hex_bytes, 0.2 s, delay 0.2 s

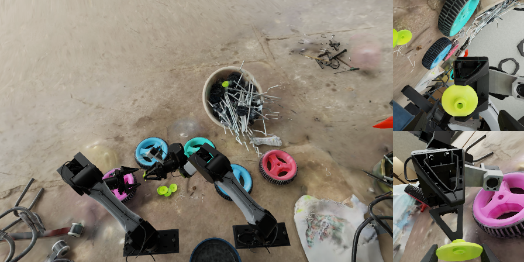R -248 975 409, -93 16 -33, -15 66 74, 43. L -291 969 397, 89 27 37, -4 -76 65, 73. Camera 1160, -1 83 56, 100 1 0

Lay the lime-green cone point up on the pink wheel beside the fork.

8008008008008008009977AD7DE85B8337C17C1378
